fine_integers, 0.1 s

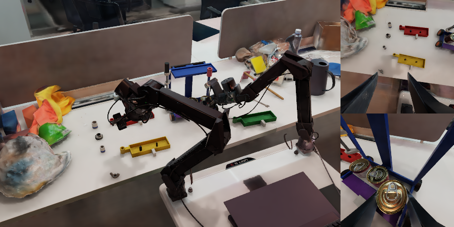R 413 -44 73, 80 34 -50, 40 -92 0, 53. L 209 399 226, 57 9 -82, 17 -99 1, 62. Camera -663 619 930, 73 -32 -60, -40 -92 0
41300,-4444,7326,-25053,-5155,-14476,5298,20855,39907,22616,-29453,-2516,-9340,6230

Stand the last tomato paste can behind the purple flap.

41727,-4482,7284,-25077,-5157,-14436,3736,20843,39893,22616,-29448,-2517,-9321,6212
